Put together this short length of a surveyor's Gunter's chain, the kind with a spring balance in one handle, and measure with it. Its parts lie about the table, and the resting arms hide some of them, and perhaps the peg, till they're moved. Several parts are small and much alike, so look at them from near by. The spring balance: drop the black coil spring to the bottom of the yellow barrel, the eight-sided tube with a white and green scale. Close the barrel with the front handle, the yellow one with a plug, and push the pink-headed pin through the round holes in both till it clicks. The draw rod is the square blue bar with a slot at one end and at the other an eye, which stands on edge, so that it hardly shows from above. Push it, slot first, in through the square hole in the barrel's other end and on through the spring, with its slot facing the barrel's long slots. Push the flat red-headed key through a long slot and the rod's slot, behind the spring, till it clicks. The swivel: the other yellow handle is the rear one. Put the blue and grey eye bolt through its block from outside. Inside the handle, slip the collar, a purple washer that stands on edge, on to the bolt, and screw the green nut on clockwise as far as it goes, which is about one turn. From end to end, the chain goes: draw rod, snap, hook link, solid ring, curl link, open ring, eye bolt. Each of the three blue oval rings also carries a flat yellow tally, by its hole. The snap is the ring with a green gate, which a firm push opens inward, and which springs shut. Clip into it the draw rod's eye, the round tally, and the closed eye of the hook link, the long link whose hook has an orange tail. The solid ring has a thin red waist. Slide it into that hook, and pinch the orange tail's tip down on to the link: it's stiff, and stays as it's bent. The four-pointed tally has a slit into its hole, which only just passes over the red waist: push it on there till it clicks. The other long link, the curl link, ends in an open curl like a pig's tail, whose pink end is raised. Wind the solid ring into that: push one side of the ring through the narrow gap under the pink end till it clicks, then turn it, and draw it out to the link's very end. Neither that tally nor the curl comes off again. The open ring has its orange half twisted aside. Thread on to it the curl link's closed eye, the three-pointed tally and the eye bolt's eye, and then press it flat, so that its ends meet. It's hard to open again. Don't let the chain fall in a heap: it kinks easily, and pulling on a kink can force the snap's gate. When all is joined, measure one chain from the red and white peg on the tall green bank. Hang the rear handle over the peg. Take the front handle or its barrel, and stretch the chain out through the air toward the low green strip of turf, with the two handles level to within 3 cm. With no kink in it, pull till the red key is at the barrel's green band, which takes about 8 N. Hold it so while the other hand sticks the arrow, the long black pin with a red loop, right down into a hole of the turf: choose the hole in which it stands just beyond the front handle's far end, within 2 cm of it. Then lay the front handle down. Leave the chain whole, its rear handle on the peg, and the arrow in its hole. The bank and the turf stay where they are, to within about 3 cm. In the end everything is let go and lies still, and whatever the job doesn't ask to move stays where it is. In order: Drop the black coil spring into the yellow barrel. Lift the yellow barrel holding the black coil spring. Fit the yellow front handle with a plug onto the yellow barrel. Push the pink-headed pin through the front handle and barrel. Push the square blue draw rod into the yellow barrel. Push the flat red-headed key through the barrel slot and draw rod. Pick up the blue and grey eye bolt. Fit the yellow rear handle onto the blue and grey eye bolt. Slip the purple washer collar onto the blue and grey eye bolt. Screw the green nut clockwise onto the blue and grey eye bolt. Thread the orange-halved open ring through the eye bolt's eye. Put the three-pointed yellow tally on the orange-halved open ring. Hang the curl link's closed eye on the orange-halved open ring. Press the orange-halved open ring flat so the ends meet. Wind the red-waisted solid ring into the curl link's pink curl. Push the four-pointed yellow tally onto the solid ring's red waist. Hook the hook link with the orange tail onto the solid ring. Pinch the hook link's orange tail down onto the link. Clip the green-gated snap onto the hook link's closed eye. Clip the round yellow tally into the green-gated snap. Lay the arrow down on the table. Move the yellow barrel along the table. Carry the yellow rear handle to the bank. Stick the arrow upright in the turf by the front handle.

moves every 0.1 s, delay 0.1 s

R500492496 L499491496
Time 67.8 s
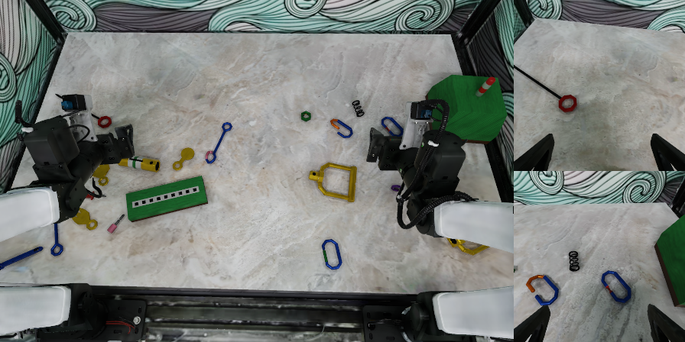C565 R573658347500545590600501500092 L415657350502551586600493503092

R500484492 L499482491
R500466484499500500500 L500463482498500500500
R501452477497500500500 L500447477496500500500
R504458477488501499500 L503449476487501501500
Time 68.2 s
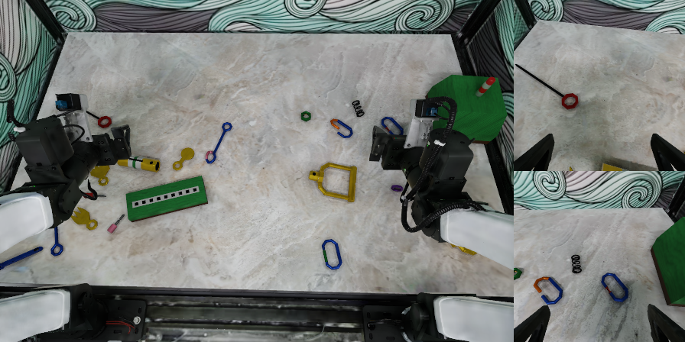C565 R573648343500542591600501500092 L415648346501551586600493503092

R506469481479501499500 L505461476478502501500
R508484480471501498500 L507479469469503502500
R509494472466501498500 L508490459464504502500
R507494462465500499500 L508489450463504503500
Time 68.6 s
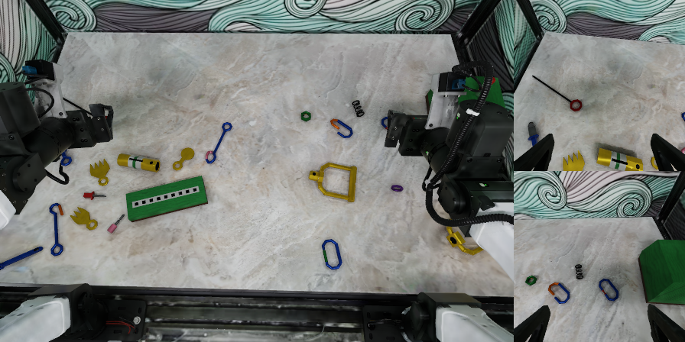C565 R575634341502555583600500497092 L416630343502563577600494502092

R506487457466500499500 L506484446463504504500
R505482452467499499500 L505483442463504504500
R504480448467499500500 L505482438464505505500
R503488452470499500500 L503493449472504504500
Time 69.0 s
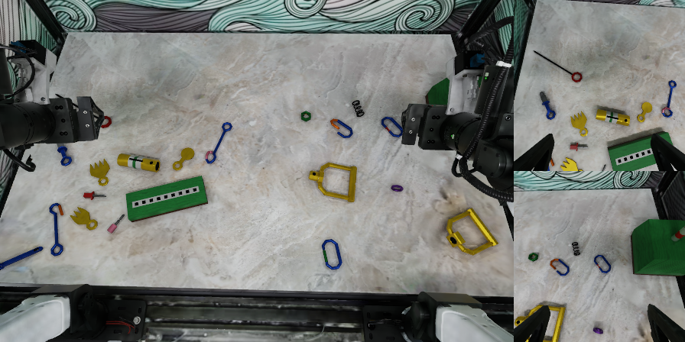C565 R577623333503574567600500496092 L418619332503582557600497500092

R501498458475499501500 L502502462480503503500
R500504464480499501500 L500510474487501502500
R500502471484499501500 L500507485492501502500
R500496479489499501500 L499502492496501502500
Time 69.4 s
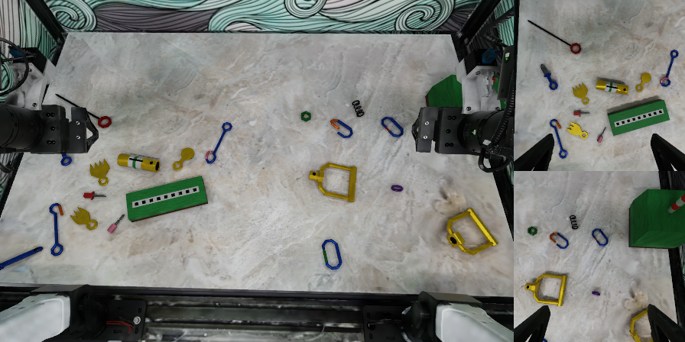C565 R578622323502586551600500496092 L418620323502590544600498499092

R499492484492498500500 L499500495497501502500
R499492486493498500500 L499500496498501502500
R500492487493498500500 L499499497
R500493489494499501500 L500498498
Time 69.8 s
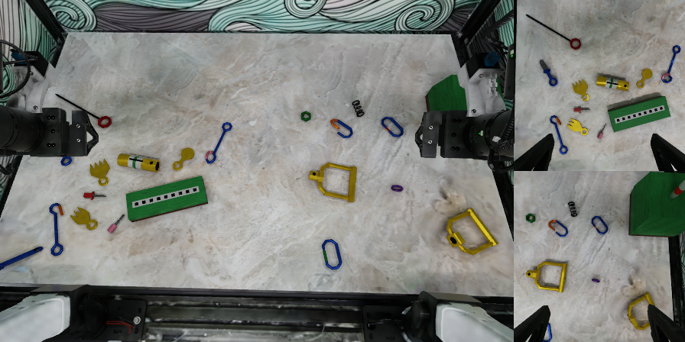C565 R577620320502589545600500496092 L418620323502590543600498499092

R500495491496499501500 L500499498
R499496492497499501500 L500499498
R499497494 L500498498
R499496496 L500499498
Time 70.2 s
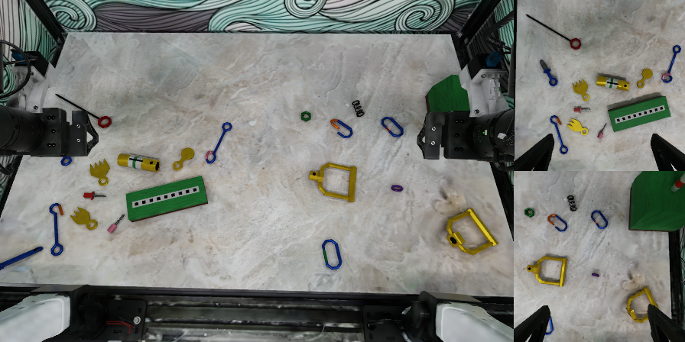C565 R578620319502590543600500496092 L418620323502590543600499499092

R499495497 L500498498
R499495497 L499499498
R499495497 L499498498
R499495498 L500498498
R499495498 L500498498
R499495498 L499498498
R499495498 L499498498
R499495498 L500498498
R500496498 L499498498
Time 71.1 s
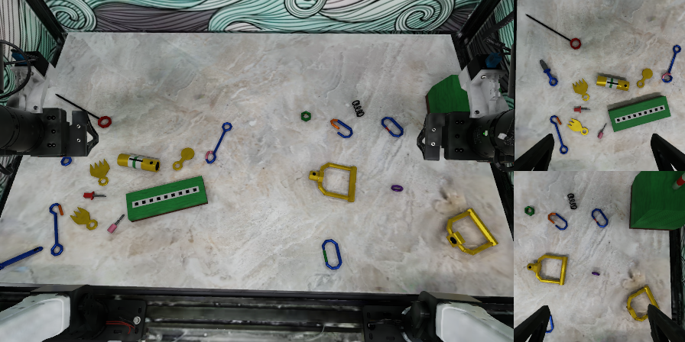C565 R577619318501590543600500496092 L418620323502591542600499499092

R500498498 L499498498
L499498498
L500498498
L500498498
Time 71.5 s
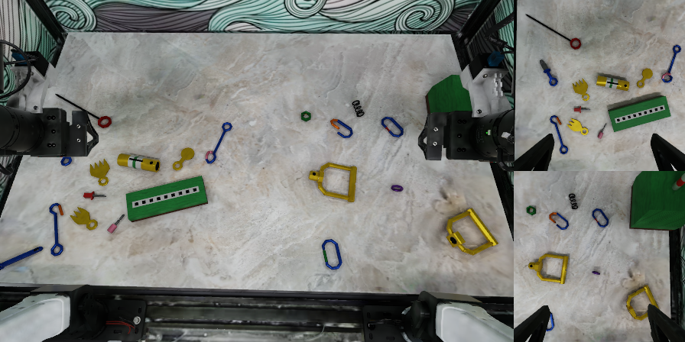C565 R577619318501590543600501497092 L418620322502591542600499499092

L500498498
L500498499
L500498499
R498504508501499500460 L500500501499505502460
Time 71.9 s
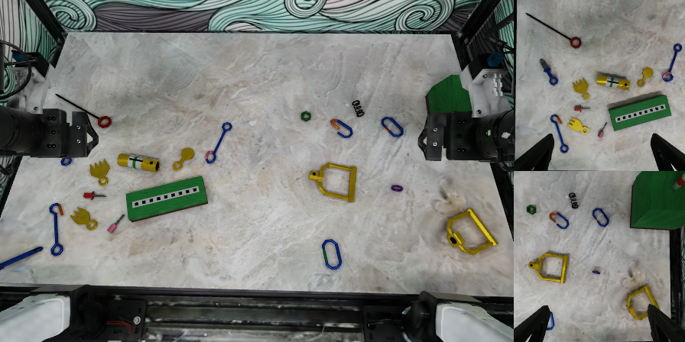C565 R577619318501591542600501497083 L418620322501591542600499498083

R496508515501498500460 L500503503498508504460
R493516527502497500460 L501507505497512506467
R491521536503496500479 L501508506496515506488
R489523539503495500489 L501508507497516507493
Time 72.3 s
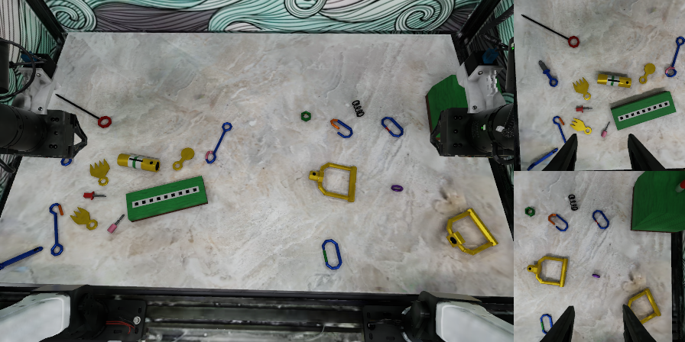C565 R577622323500591542600501498034 L418623323501592539599503490042

R488527539503495500500 L502508507497517507500
R487529540504494500500 L502508508498518507500
R487528537504494500500 L502508508498518506500
R486529538504494500500 L502509509497518506500
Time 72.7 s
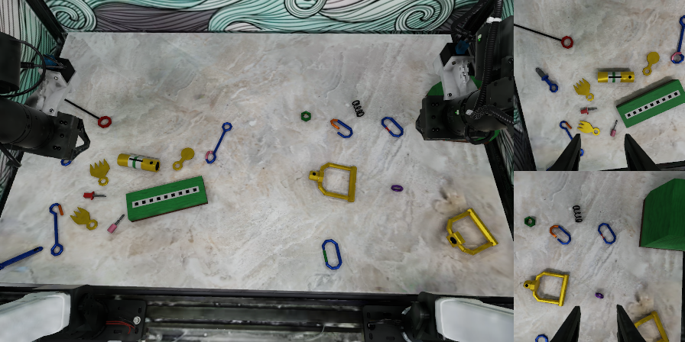C565 R574630335498590543600501503033 L418626325502594534596508475041

R486529538505494500500 L503510509497519506500
R486529536504495500500 L502510509497518506500
R485531535504494500500 L503509509498519506500
R484531535504494500500 L503509509498519505500
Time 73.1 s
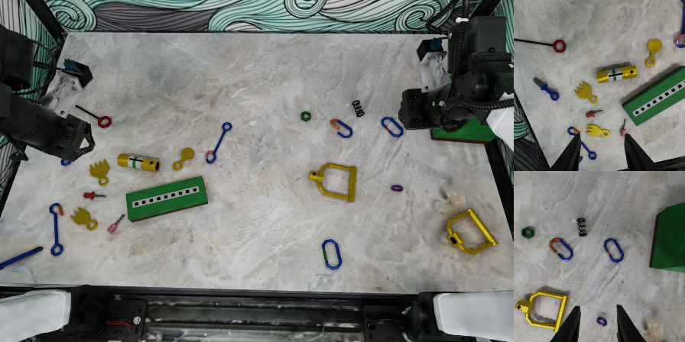C565 R572638345496590544600501508033 L418630327502595530590511459041

R484530534504494500500 L503509508498518505500
R483531533505494501500 L503510508498519505500
R482531534505494501500 L503510508498519505500
R483529533505494501500 L503510507497519504500
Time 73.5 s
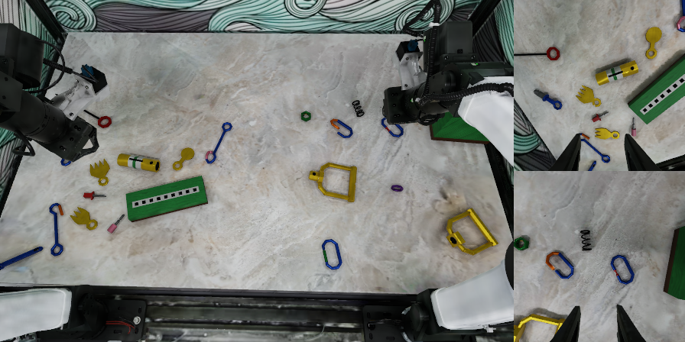C565 R569648355494589545599501512033 L419633329502596527582514444041

R482531533505494500500 L504511507497519504500
R481530534506494500500 L504512507497520504500
R481524534507494501500 L504510507497519503500
R485512527507496501500 L505512508497521503500
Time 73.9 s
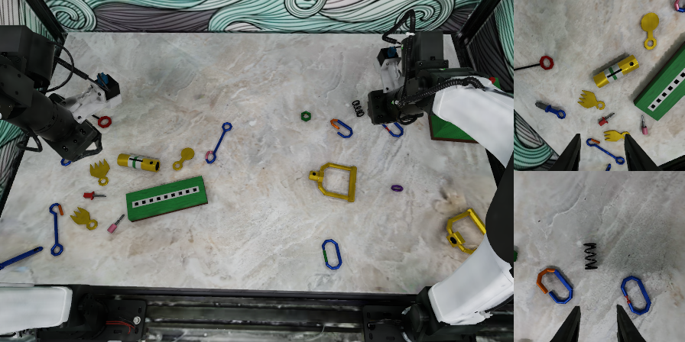C565 R565660362491589545598501517033 L419638331502597522570514430041

R490502518506497501500 L505514509496523504500
R493496512505498500500 L506515510496526503500
R493496509504498500500 L506516510496527503500
R494498506503499500500 L506515510496528503500
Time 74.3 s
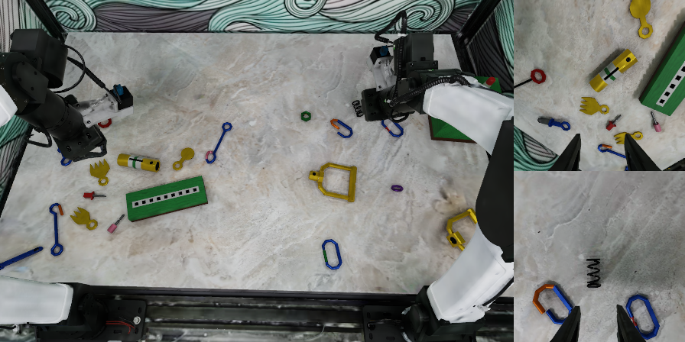C565 R564660366491587548598500519033 L419644333502599516553512416041

R494500504 L506515509496528502500
R494501504 L506515509496529502500
R494501503 L506516508495529501500
R494501503 L507516508495529501500
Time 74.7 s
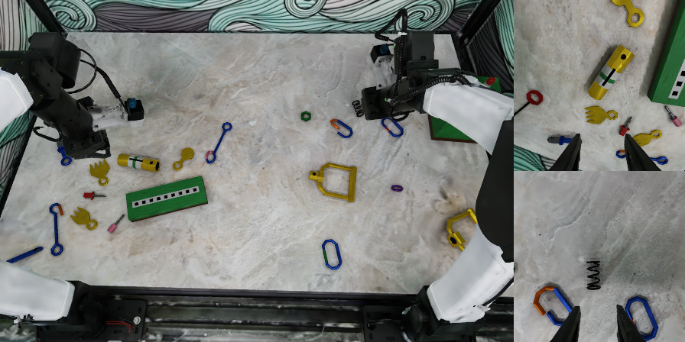C565 R564660366491587548598500519033 L420650335502599510530509405041

R494501503 L507516508495529500500
R494501503 L508516506495527499500
R494501503 L507514505496524499500
R495502502 L507511503496521498500
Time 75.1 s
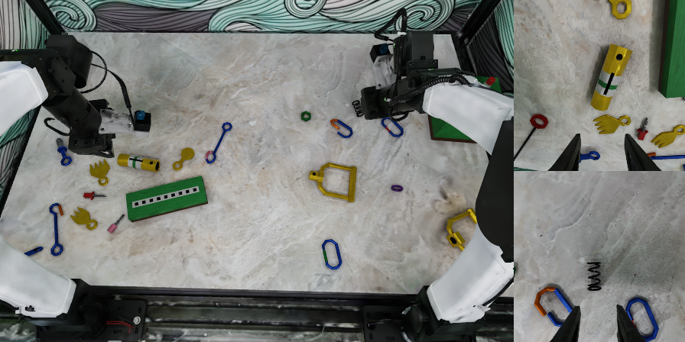C565 R563660367490587549598500519033 L420656338502600505503505400041

R497502502 L507506501497515498500
R497502502 L507505501497513498500
R497502501 L507506500497512498500
R497502501 L507508500496513497500
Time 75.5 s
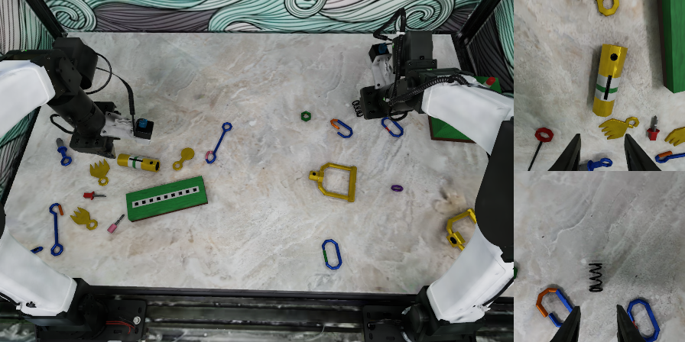C565 R563660367490587549598500519033 L420658339502600504492504400041

R497503501 L507509500496513497500
R497502501 L507507500496512497500
R497502501 L507504499497508497500
R497503501 L507501498497506497500
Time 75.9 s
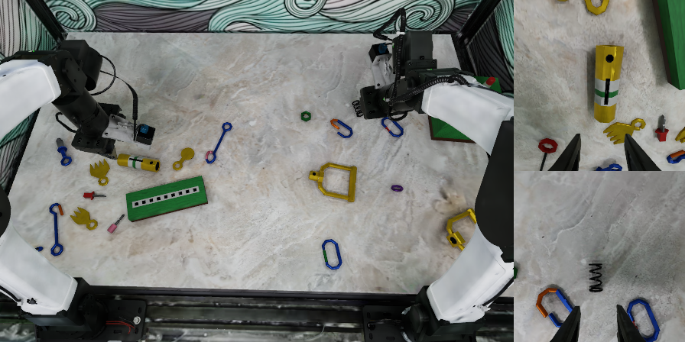C565 R563660367490587549598500519033 L421660340502600501482502402041

R497503501 L507500497497504497500
R497503501 L506500497497503497500
R497503501 L506501496497502497500
R497503501 L507501496497501497500
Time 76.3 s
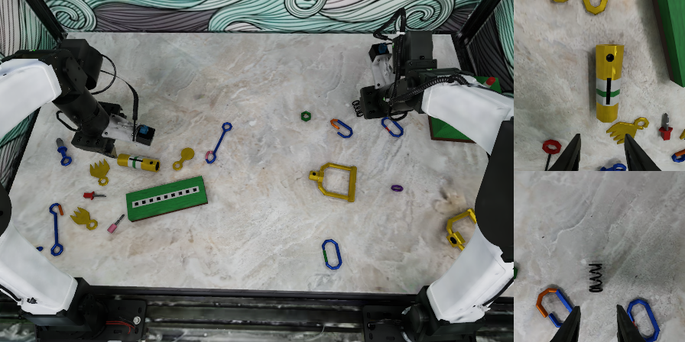C565 R563660367490586549598500519033 L421660340503600502480502402041

R498503501 L506501496497501497500
R499503500 L507501496497501497500
R499503500 L507501496497501497500
R499503500 L506501496497501497500
R499503500 L506501496497501497500
R499503500 L506501496497501497500
R499503500 L507501496497501497500
R499503500 L506501496497501497500
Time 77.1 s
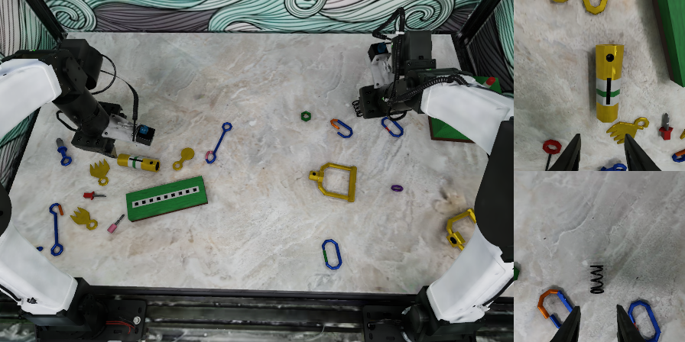C565 R562660367490586550598500520033 L421660340503600502480502402041

R500503499 L506501496497501497500
R501502499 L506500496497501498500
R501502499 L505500496497501498500
R501502499 L505500496497501498500
R501502499 L505500495497501498500
R501502498 L505501495497501498500
R501502498 L505500495497501498500
R501502499 L505501495497501498500
R501502498 L504501495497501498500
R501502498 L504500495497501498500
R501502498 L504501495497501498500
R501502498 L504500495497500498500
R501502498 L504501495497500498500
R501502498 L504501495497500498500
R501511500 L506509494497500498500
R501521502 L507518493496500498500
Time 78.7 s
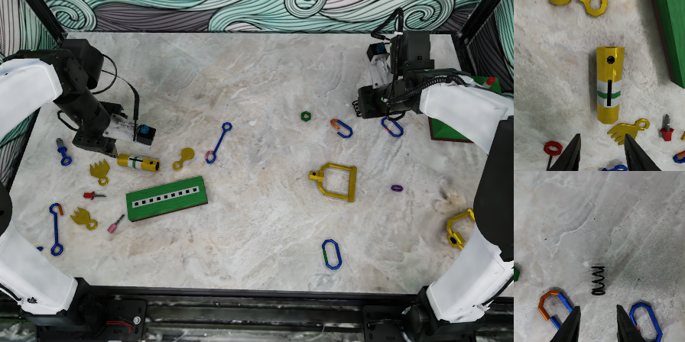C565 R562660368490586550598500520033 L421660341503600502479502402041

R500527503 L508525492496500498500
R499528502499501500500 L508528490495500498500
R499521503 L507524491496500498500
R499511504 L506515494498499498500
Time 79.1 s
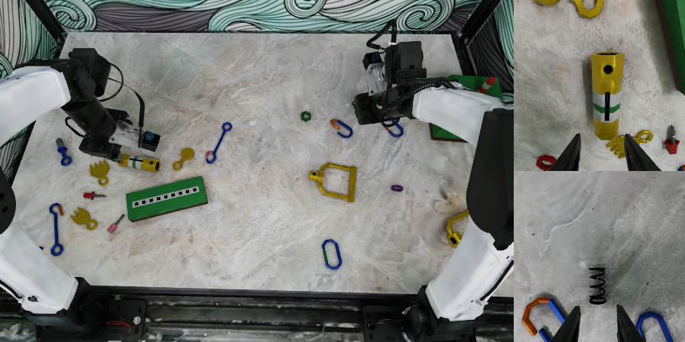C565 R562669368490587548598500520033 L422667339503600500478500402041

R499508505 L505513495498499498500
R500508504 L505512495498499498500
R499511502 L505514493497499498500
R500512501 L505515492496499498500
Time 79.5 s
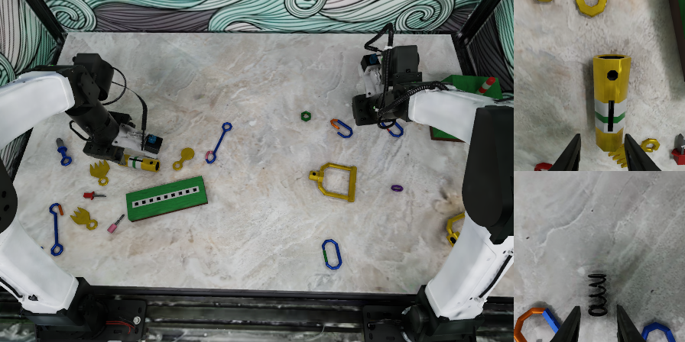C565 R562671370490586550598500520033 L422669340503600501479502402041

R500512501 L505515492496499498500
R500512501 L505515492496500498500
R500509500 L505514492497500498500
R500506499 L505514492496500498500
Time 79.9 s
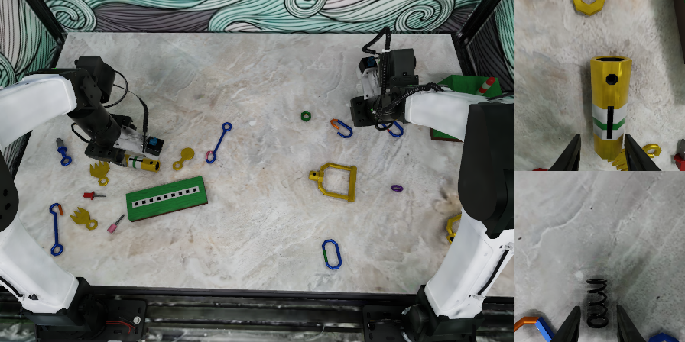C565 R562673371490586550598500519033 L422672340503600501479502402041

R500504499 L505510493497500498500
R500503498 L505506493497500498500
R500504498 L504505492497499498500
R500504498 L504505492496499498500
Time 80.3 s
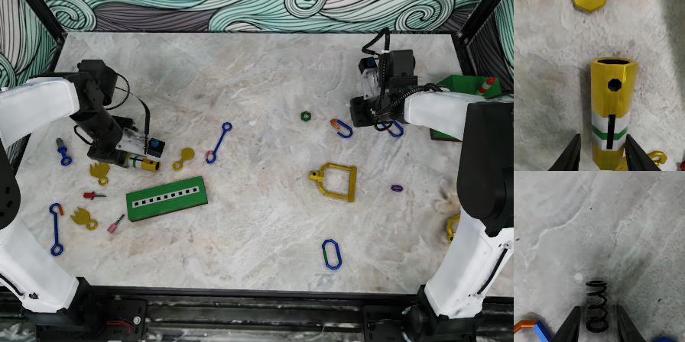C565 R562673371490586550598500519033 L422672340503600501479502402041

R500504498 L505504492496500498500
R500503498 L505504492496500498500
R500503497 L505504492496500498500
R500503498 L504504492496499498500
R500503498 L504504492496499498500
R500502498 L504504492496499498500
R500502498 L504503492497500498500
R500502498 L504503492497500498500
R501502498 L503503492497500498500
R501502498 L503503492497500498500
R500502498 L503503492497500498500
R500502498 L503503492497499499500
R501502498 L503503492497499499500
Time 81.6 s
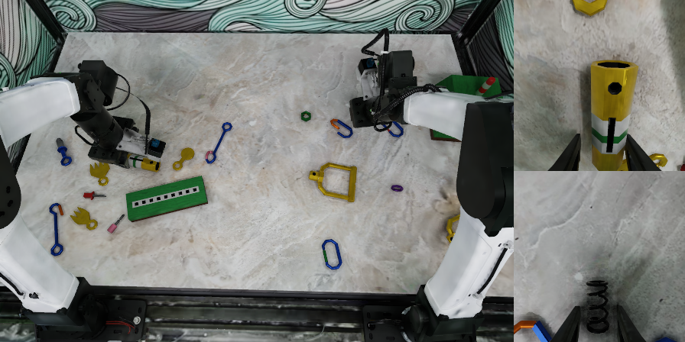C565 R562674371490586550598500519033 L423673340504600501479502402041

R501502498 L502503493497500499500
R500502498 L502502494
R500502498 L502502494
R500502498 L502502494
R500502498 L502502494
R500502498 L502502494
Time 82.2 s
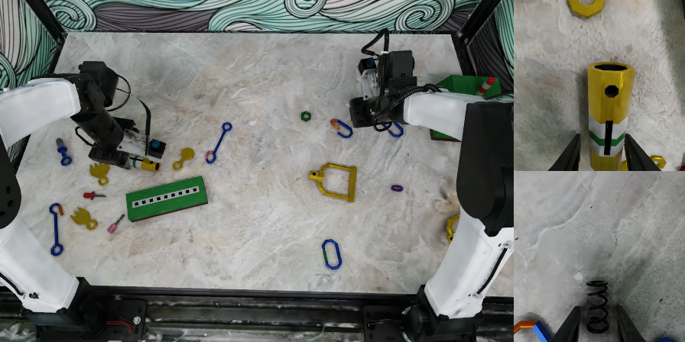C565 R562674371490586550598500519033 L423673339505600500479501402041

R500502498 L501502495
R500502498 L501501496
R500502498
R500502498
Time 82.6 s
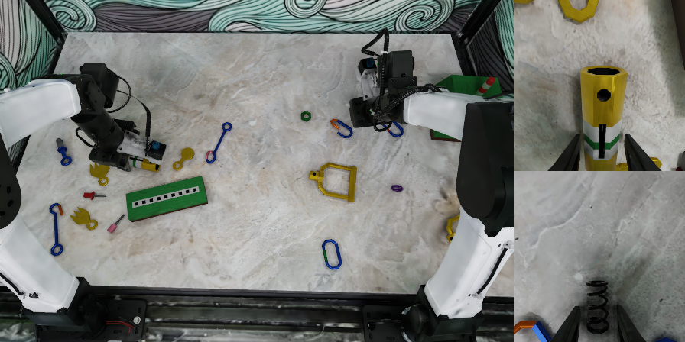C565 R562674371490586550598500519033 L423673338505600498479500402041

R500502498
R501502498
R503502498500500501500
R505502497
R505502497
R504501496
